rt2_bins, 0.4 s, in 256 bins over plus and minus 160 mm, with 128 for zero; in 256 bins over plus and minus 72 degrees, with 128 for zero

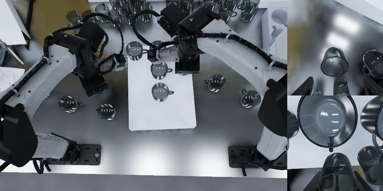R 279 -66 110, 2 1 -100, 100 -1 2, 52. L 235 223 81, -3 1 -100, -90 -43 2, 82. Camera -15 8 851, 25 7 -96, 2 -100 -7

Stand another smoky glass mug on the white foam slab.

0 128 128 128 128 128 128 142 128 128 128 128 128 128 31
